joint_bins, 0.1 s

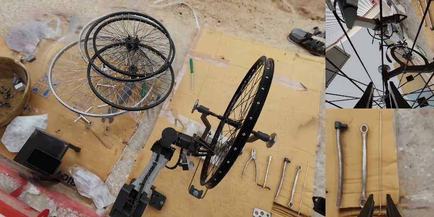R joints -47 115 90 -47 -20 -44, 349 -504 104, 46 1 -89, 1 -100 -1, 20. L joints -1 72 38 49 84 111, 264 39 321, 10 -99 3, 59 3 -81, 26. Camera 52 143 1040, 36 19 -91, 47 -88 0

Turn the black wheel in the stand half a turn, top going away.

128 128 128 128 128 128 56 128 126 128 124 127 131 59
